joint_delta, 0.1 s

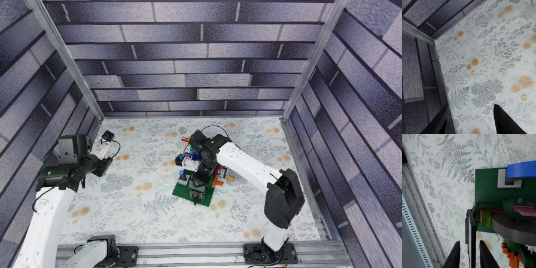R joints 42 101 90 -71 -20 -26, 228 -27 169, -13 33 -93, 91 -32 -25, 25. L joints 4 59 67 -54 -1 35, 287 328 279, 70 7 -71, -35 -84 -42, 56. Camera -115 -36 903, 63 -1 -78, -2 -100 0

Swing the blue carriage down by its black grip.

R469499584384500450519 L520514507482511501499
